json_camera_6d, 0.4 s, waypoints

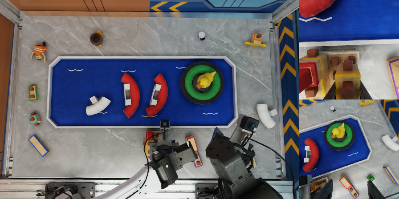R 220 102 581, 20 -46 86, 94 34 -4, 53. L 56 172 789, 5 -13 99, 100 2 -5, 31. Camera 860, 1 -10 -100
{"right": {"position": [0.220, 0.102, 0.581], "rotation": [0.275, -0.819, -0.504, 0.940, 0.338, -0.035], "gripper": 0.053}, "left": {"position": [0.056, 0.172, 0.789], "rotation": [0.013, -0.992, -0.128, 0.999, 0.019, -0.046], "gripper": 0.031}}

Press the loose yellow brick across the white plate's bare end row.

{"right": {"position": [0.223, 0.104, 0.581], "rotation": [0.274, -0.821, -0.500, 0.940, 0.339, -0.043], "gripper": 0.053}, "left": {"position": [0.061, 0.162, 0.789], "rotation": [-0.018, -0.986, -0.165, 0.997, -0.006, -0.073], "gripper": 0.000}}
